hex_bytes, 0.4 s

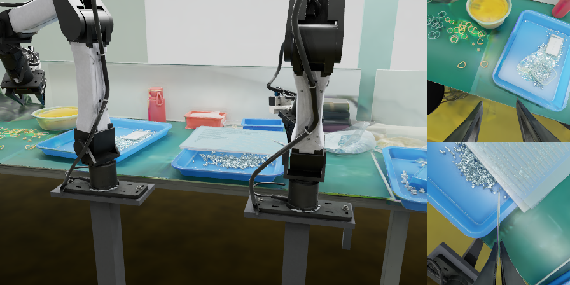R 200 323 993, -17 95 26, 84 0 55, 3. L -513 239 1136, -4 82 57, 100 0 6, 51. Camera 418, 0 30 95, 100 0 0

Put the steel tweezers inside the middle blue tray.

97069B8C38A88105E9FFF80080080080080080071F
